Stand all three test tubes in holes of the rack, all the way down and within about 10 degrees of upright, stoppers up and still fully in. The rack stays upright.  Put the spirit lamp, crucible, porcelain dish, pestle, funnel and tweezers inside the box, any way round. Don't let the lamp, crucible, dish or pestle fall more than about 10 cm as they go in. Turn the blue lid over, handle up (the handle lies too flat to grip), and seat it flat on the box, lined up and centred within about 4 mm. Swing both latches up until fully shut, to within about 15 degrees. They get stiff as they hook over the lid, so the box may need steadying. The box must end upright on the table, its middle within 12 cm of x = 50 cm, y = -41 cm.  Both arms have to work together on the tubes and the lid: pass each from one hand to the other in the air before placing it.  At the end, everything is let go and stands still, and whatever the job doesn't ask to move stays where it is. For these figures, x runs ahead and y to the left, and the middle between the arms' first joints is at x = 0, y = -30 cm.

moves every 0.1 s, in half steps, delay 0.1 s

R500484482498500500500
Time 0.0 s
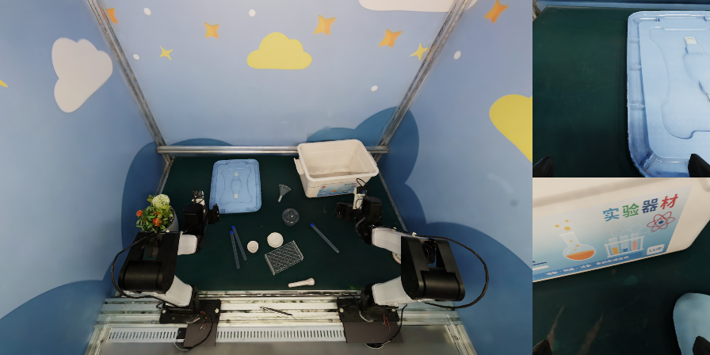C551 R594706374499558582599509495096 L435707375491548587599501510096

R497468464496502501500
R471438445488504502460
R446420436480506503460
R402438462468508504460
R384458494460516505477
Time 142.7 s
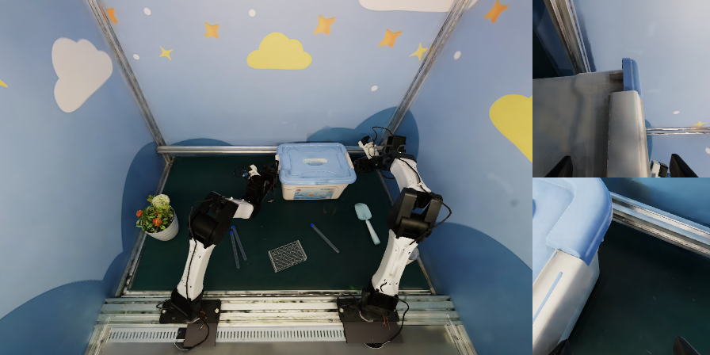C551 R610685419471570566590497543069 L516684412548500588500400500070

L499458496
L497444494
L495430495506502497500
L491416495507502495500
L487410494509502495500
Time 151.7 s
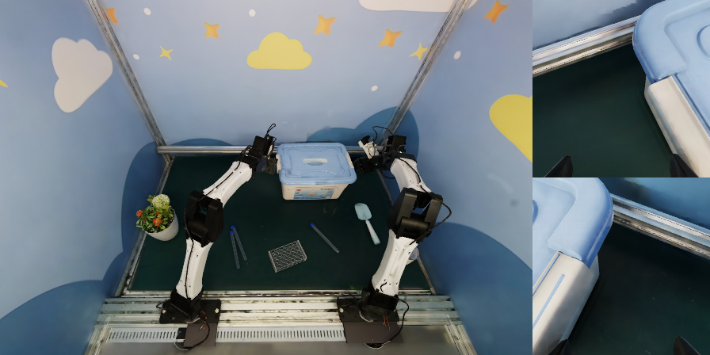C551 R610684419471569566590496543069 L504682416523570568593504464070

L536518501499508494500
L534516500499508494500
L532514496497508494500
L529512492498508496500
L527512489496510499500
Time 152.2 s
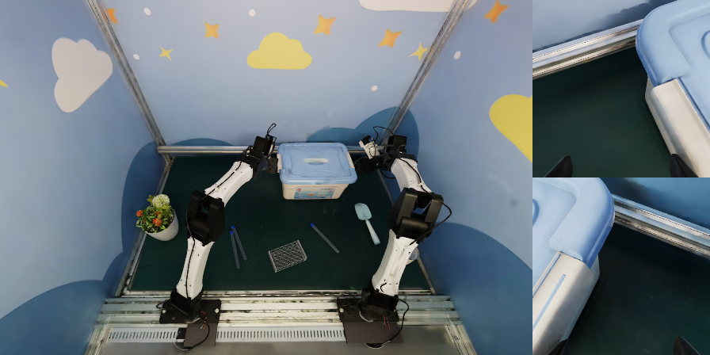C551 R611684419472569566591496542069 L505682417523569569594502466070

L525510487496510499500
L523510487496508499500
L522510485496508499500
L522510485496508499500
L520510485496508499500
L520510485496508499500
L520512485496508499500
L520512485496508499500
L518512486496508499500
L518512486496508499500
L518512486496508499500
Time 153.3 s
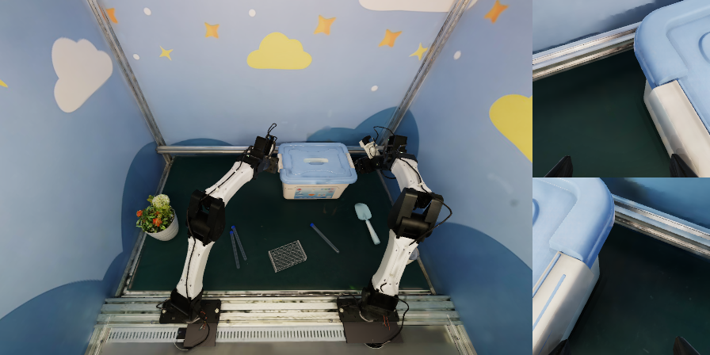C551 R611684419472569566591496542069 L506682418524568569594502465070

L516512486494508501500
R496500499 L508514487494506501500
L509512489494506501500
R496500499 L508514487494506501500
L510514487494506501500
L508514487494506501500
L508514487494506501500
L508512487494506501500
L510514487494506501500
L510514487494506501500
L510512487494506501500
R514500500 L492514487494506501500
R530500500 L476512489494506501500
R542490501 L464504488494506501500
R554486499 L452490486494504503500
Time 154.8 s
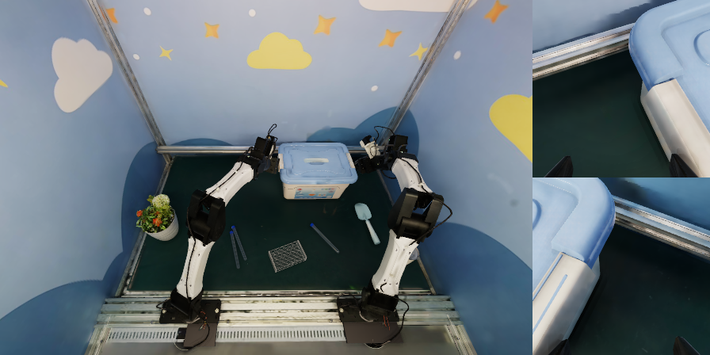C551 R611683419471569567590496543069 L508684418527568568593500463070

R552492497 L446474487
R548502494494504501500 L442466489499500506500
R531488492496502499500 L433458468501498506474
R524466495499502496500 L425452445501496508474
R509426479509502489463 L402436414507492507486
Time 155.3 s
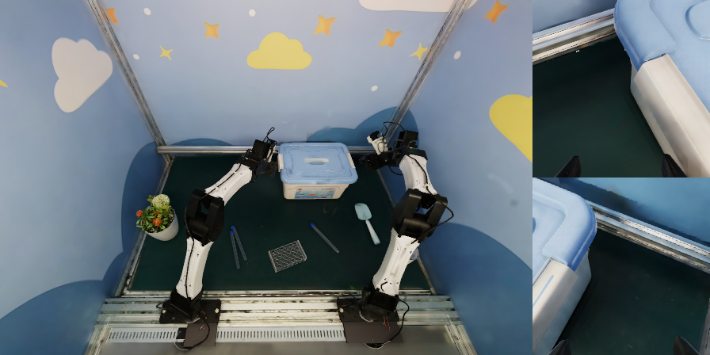C551 R617677419471567568590495543069 L508688413533571562590496456051

R499396462514500484463 L385408404517488506500
R471410415497500480479 L374394393523486503500
R448422380481498476500 L376392393525486503500
R435464353467498476500 L378406393523486503500
R434510345457500477500 L379424388519486506500
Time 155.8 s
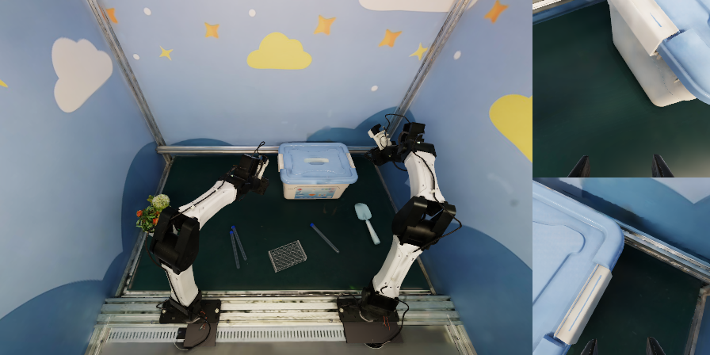C551 R609661409473568568588488547032 L499682386538572559587494451045

R443550338449504478500 L379440388517484508500
R448560341449504476500 L381448388515484510500
R450552341453504476500 L389458401511484511500
R450542341457506475500 L396472412507482511500
R452536341457508475500 L405488435504482514500
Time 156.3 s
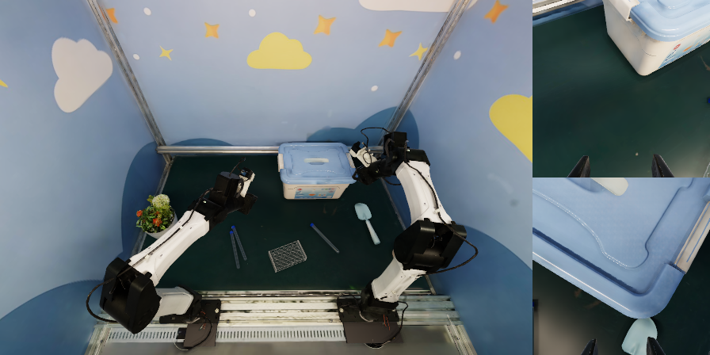C551 R590666380477585546583492556032 L488671362543565563585494448044

R452536343457508475500 L413502451500480516500
R454554347452508474500 L422506474498480516500
R458570346448510472500 L430508489500480516500
R471600363450510472500 L433508498500478516500
R481620379454512472500 L434506500502478516500
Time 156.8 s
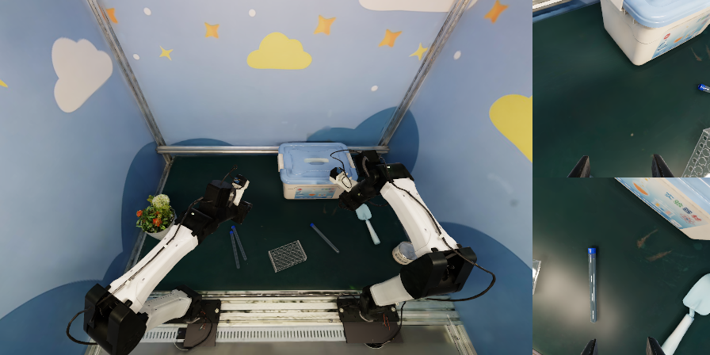C551 R572673352484596523578498562032 L485670354544564563585494447044

R499636413464512474500 L434504502502478514500
R507640447477512477500 L434504502502478514500
R516624482490510481500 L442502503504480514500
R516608502496508484500 L454502506503484512500
R518582514500506486500 L471504508501488510500
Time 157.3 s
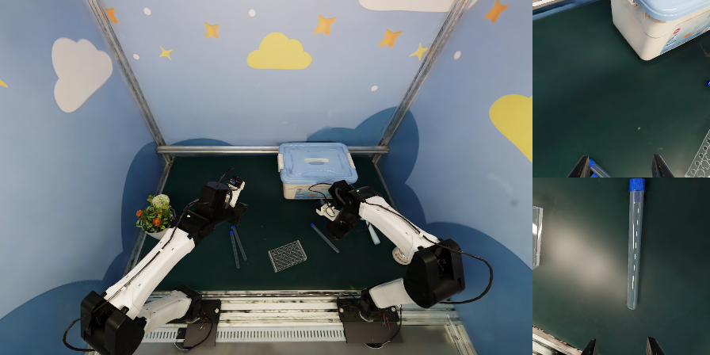C551 R568698335494600501579504562032 L480670353539566564587496451044

R520566514498506488500 L483504506501492506500
R519542508498504488500 L493502505
R521526503498504488500 L499500504
R524518497497504488500
R525516491494504487500
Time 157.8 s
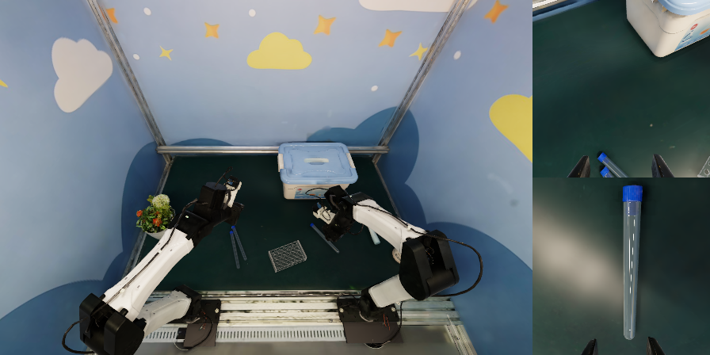C551 R567707338494600503579503561032 L477670353534567566589500455044

R527518487492504487500
R527516487492504487500
R523514487493504489500
R517508490495504491500
R513504492495502495500
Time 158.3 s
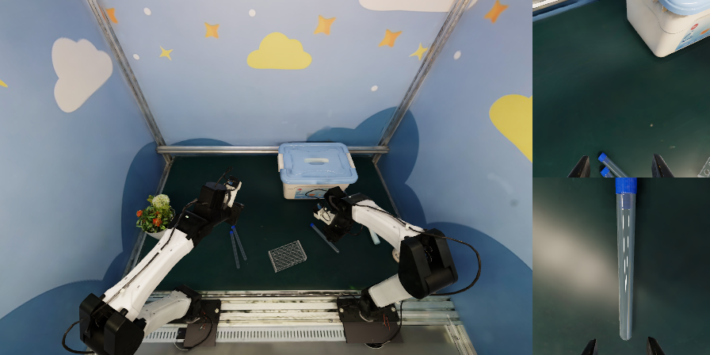C551 R568708338498600502580500560032 L477670353534567566589500455044

R507502493
R503502496
hold
hold
hold
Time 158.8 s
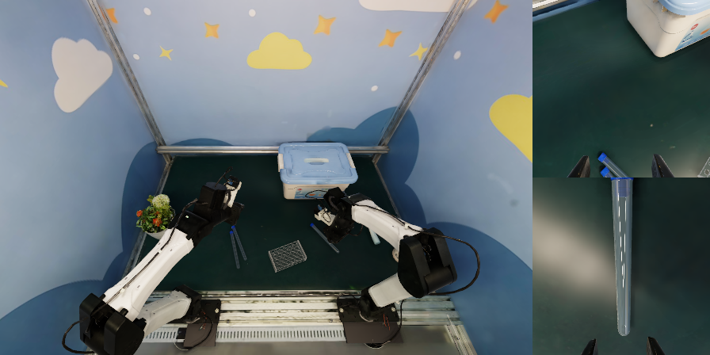C551 R569709337500600501580500560032 L477670353534567566589500455044

hold
hold
hold
R500522502
R502544504
R503562506
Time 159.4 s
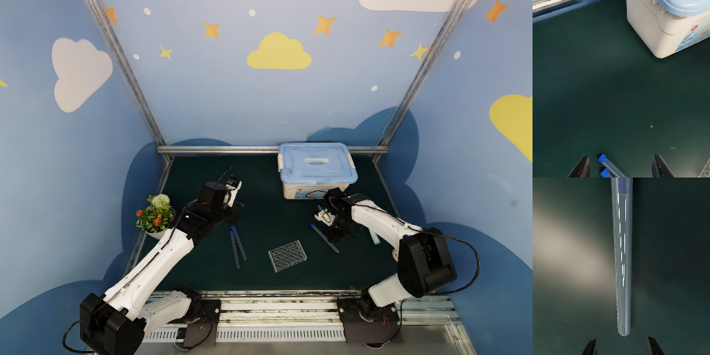C551 R570710336500600499580500560032 L477670354534566567589500455044

R500562512
R495546521509498505500
R491534525511498505500
R491520525511498505500
R490514519509498505500
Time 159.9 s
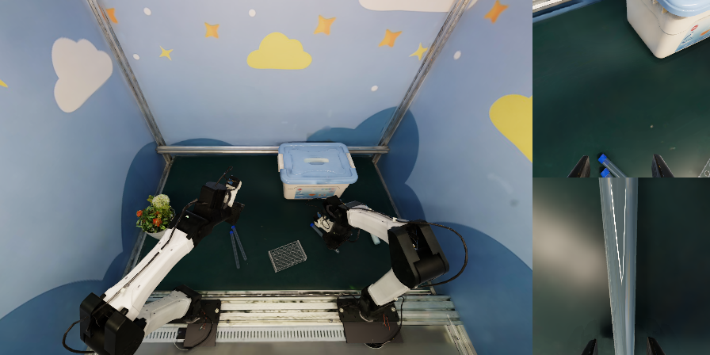C551 R571721335501600497581501559032 L477670354534566567589500455044

R492508515508498503500
R494504513506498503500
R495502511504498503500
R495500509
R495500509
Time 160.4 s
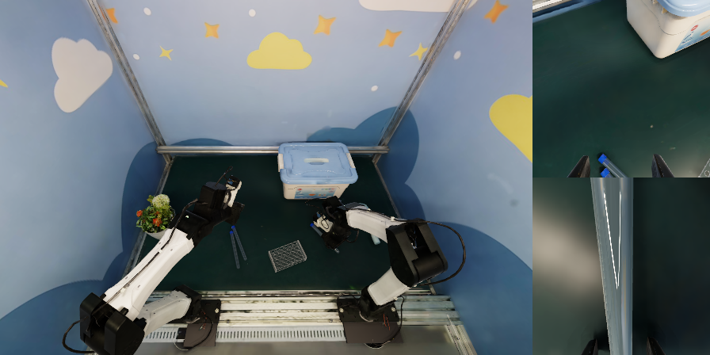C551 R571722336500600499581500559032 L477670354534566567589500455044

R495500507
R495500507
R495500505
R496500502
hold
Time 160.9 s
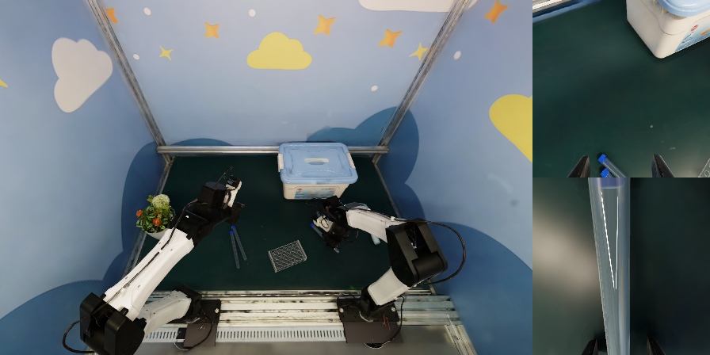C551 R571722337500600500580500559032 L477670354534566567589500455044

hold
hold
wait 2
R500500500500500500493
R500500500500500500493
R500500500500500500486
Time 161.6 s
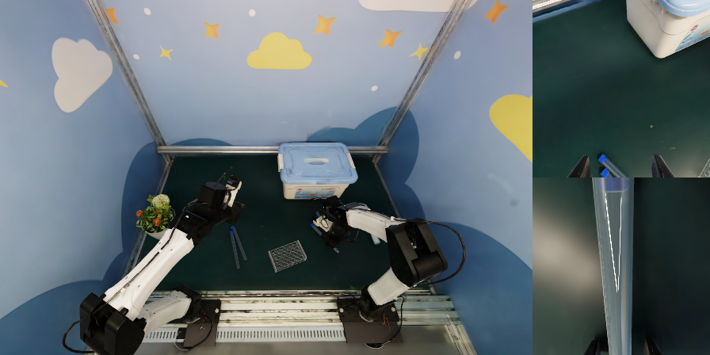C551 R570722337499600500580501560027 L477670354534566567589500455044

R500500500500500500486
R500500500500500500487
R500500500500500500491
R500500500500500500492
R500500500500500498492
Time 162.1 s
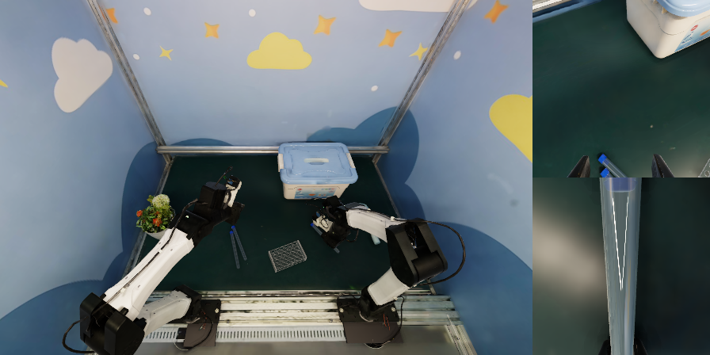C551 R570722337499600500580501560013 L477670354534566567589500455044

R500500500500500500495
hold
R498472500504496503490 L513506492499510490500
R496446501509492509490 L527514487495518478500
R462414501521480524490 L547522476493534463500
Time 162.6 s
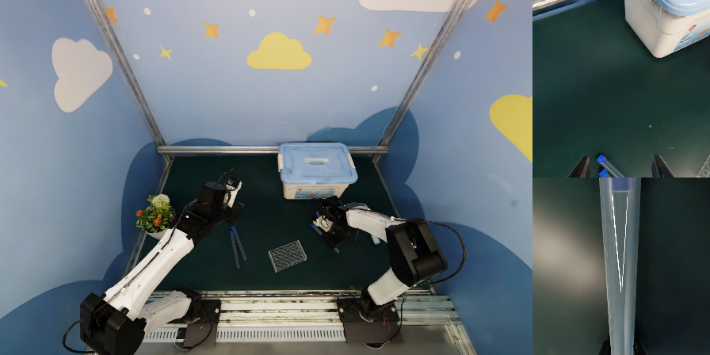C551 R570722337499600500580501560013 L477672353536567565588498453044

R430388505535472538490 L568518467493546446500
R382396507545462551490 L586512461496556436500
R345414505548454558490 L595502456499560428500
R329436501546454561490 L599494457501562425500
R327444506546456563490 L597492457499562426500
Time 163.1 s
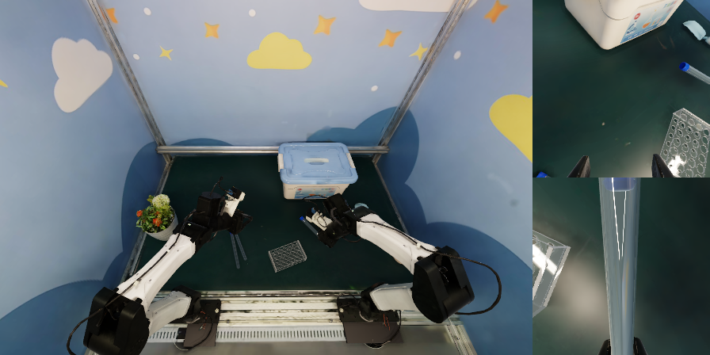C551 R554706336474595518565504576012 L487683347568556546570468436044

R344440514546464559490 L586484463501556431500
R360432524545472557490 L574474466504550437500
R388434526541480549490 L557462473510540448500
R410438525534486542490 L546460478511534458500
R440446522524492531490 L532458482512524470500
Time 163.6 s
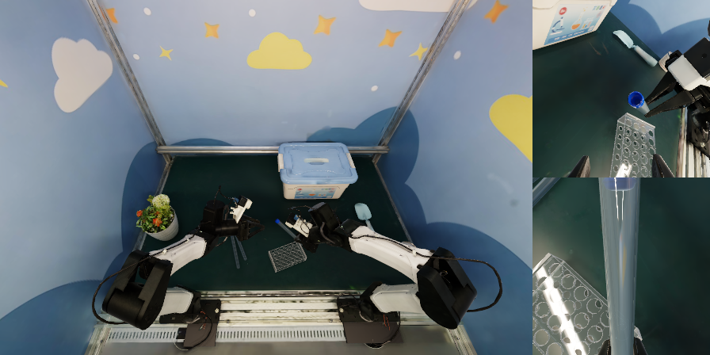C551 R531703335445580526545502589012 L499688342593530523537443426044

R460456517517496524490 L522464485510516481500
R473466513512498517490 L514472486507512489500
R479472509510500513490 L511482489505510493500
R481474506508500513490 L509488489501508496500
R483474506507500511490 L507492491502506498500
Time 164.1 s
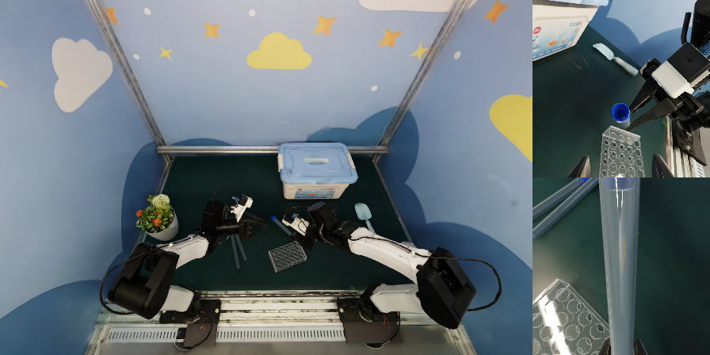C551 R527700337439574529543500590012 L502684341596520518526444422044

R487476506507500511490 L507496493
R490480503505500507490 L503496496
R494484503505500505490 L502496498
R496490501
R498496500
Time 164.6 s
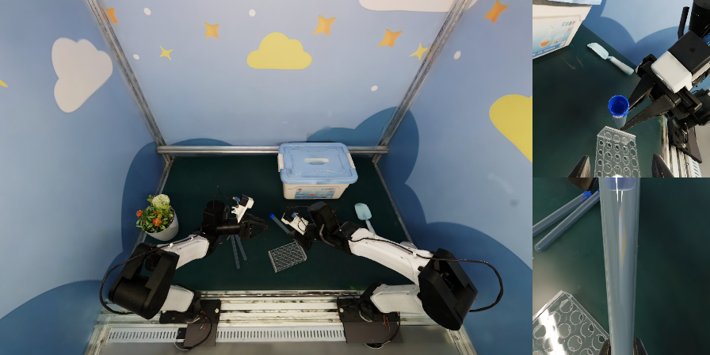C551 R525697337436570531543499590012 L503684340597519516524444421044

hold
hold
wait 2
L523500507500500500493
L548500510502500500493
L569504518502498500493
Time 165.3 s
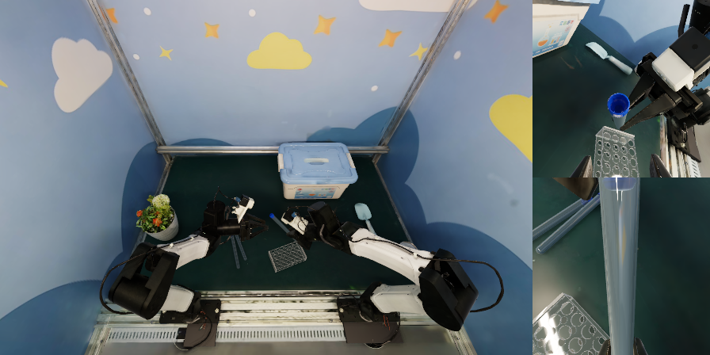C551 R524697337436570532543499590012 L504684339597519514523444421040

L574506529502492500500
L557504535504490498500
L543500535504488498500
L522496531506488497500
L511492527506490497500
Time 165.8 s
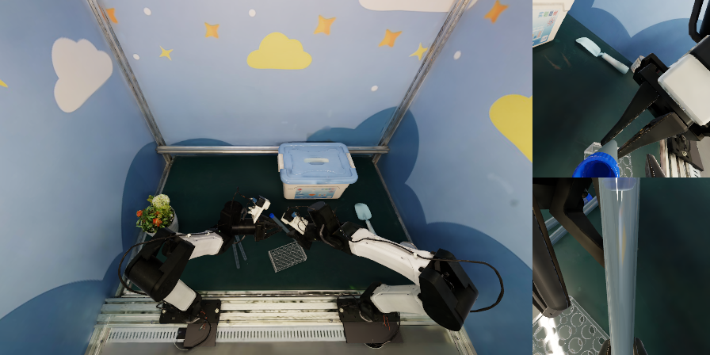C551 R524697337436570532543499590012 L516686340597521512522443421035

L505492522506492497500
L504496518504494498500
L504496516504494498500
L504498516504494498500
L502498514
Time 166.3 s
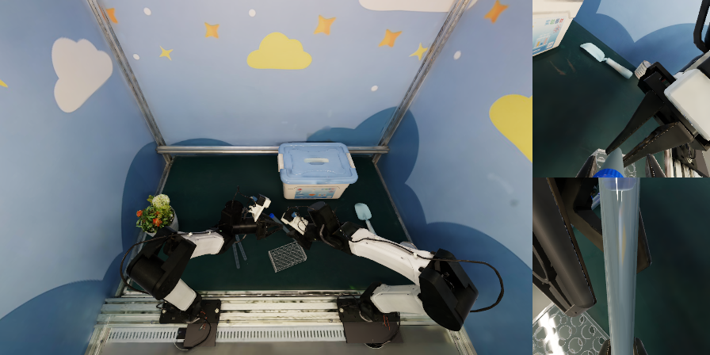C551 R524697337436570532543499590012 L517686341597520514523444421035

L501496510
L501496506
hold
hold
hold
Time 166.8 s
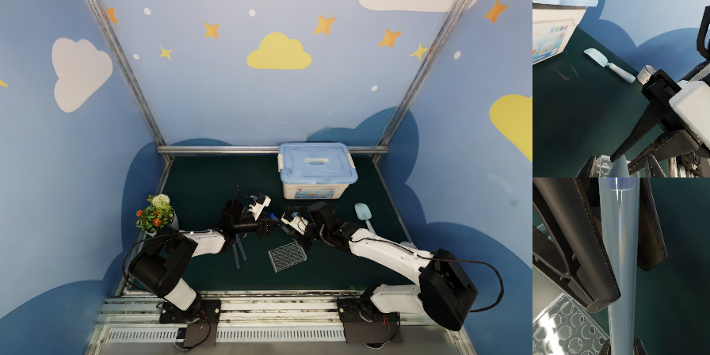C551 R524697337436570532543499590012 L517685343597519517524445420035

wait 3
L500502498498500500493
L500502498498500500493
L500502498498500500486
L500502498500500500486
L500502498500500500486
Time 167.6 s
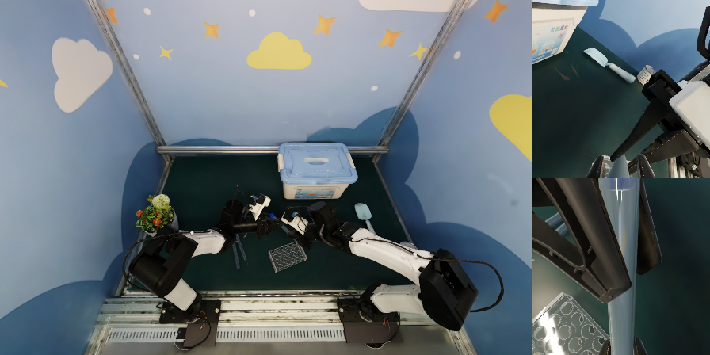C551 R524697337436570532543499590012 L517685343597519517524445420020

L500502498500500500490
L500502498500502500491
L500502498500502500492
L500502498500502500495
hold
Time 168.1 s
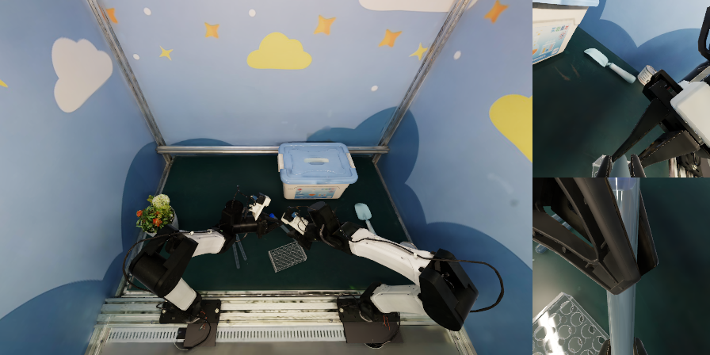C551 R524697337436570532543499590012 L517685343597519517525445421013

R500500500500500500518
R500500500500498500518
R500500500500498500515
hold
hold
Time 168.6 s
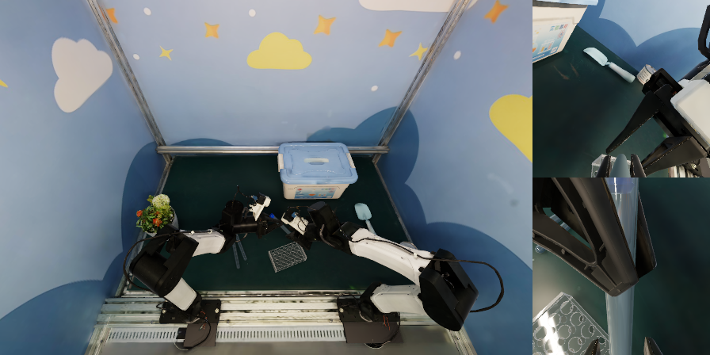C551 R524697337436570532543499590029 L518685343597519516524444421013

hold
R511486495
R525474489
R527466487 L497492480506498515490
R525466487 L497486460514498529490
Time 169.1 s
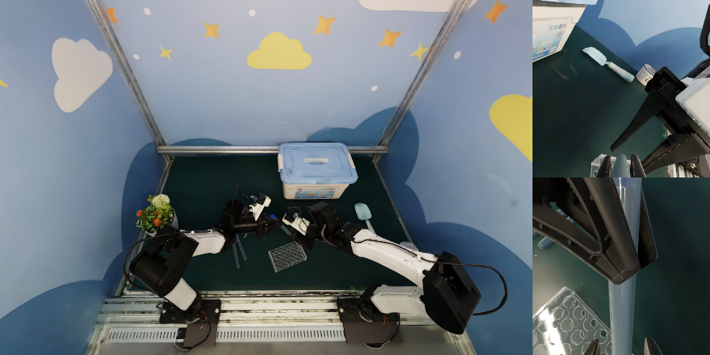C551 R526695336436570531543498590029 L518686342597520516524444421013

R532466486498504502500 L493470430524496549490
R547460486498510502500 L487462415533492566490
R575438505501522506514 L479476412534488580490
R595426520503532508514 L467502413532482591490
R592432557501534508508 L456550441523478590490
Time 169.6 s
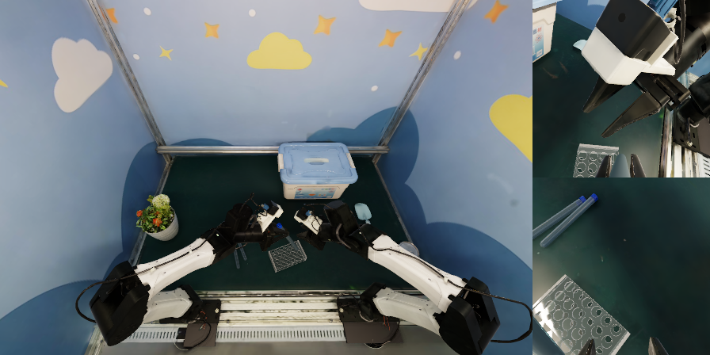C551 R537687335438568538550498586039 L521672325590538518531469410013

R573434585503532508500 L447578464519476584490
R549448588503522508500 L443584497514476565490
R534460578503516508500 L451568512514478549490
R519468554503510506500 L466544520512484531490
R509468543505506505500 L476528517508488519490
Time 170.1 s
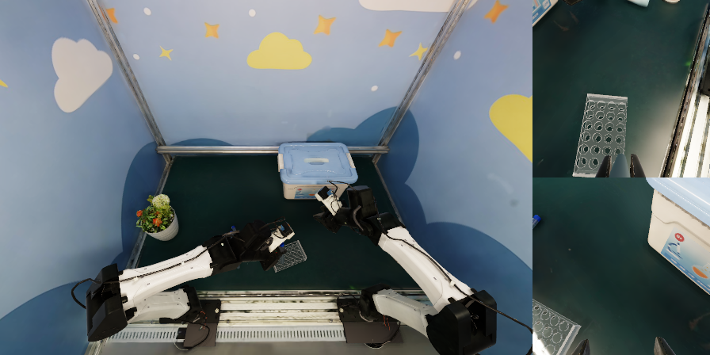C551 R552679350446566552568499573043 L518682316569567528543493410013

R504468532505504505500 L483516512505492511490
R504474528505502505500 L485510508505492507490
R501478522505502505500 L487508506503494508490
R496480517 L487510506503494508490
R494480515504498503500 L487508506501494506490
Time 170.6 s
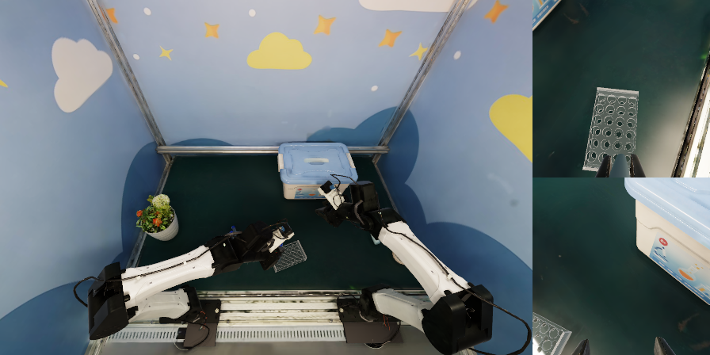C551 R553677353447566553570499571043 L517683317565569531545497411013

R496480515504500503500 L487508506501494506490
R496480515504500503500 L488508503501496506490
R496480515504500503500 L492506501
R496482513 L494504501
R497488508
